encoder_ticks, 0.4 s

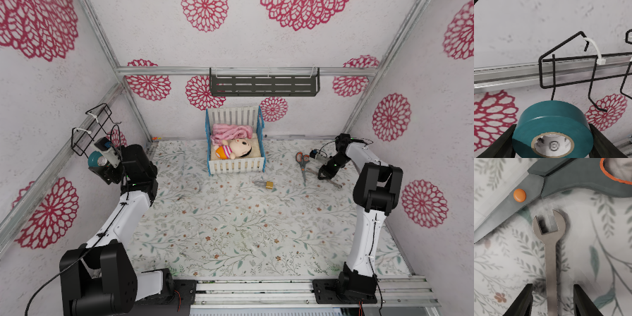R joints -12 139 114 -62 -12 -60, 480 -365 17, 12 20 -97, 76 -65 -4, 42. L joints 9 80 52 25 -65 -1, 334 507 323, 29 96 -1, 96 -29 -2, 71. Camera -57 52 804, 64 1 -77, 0 -100 -1
1914,3624,3349,1343,1911,1363,42,2147,2955,2641,2328,1309,2039,71

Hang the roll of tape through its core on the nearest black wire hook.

1914,3600,3320,1369,1905,1352,42,2170,2950,2641,2330,1324,2039,30
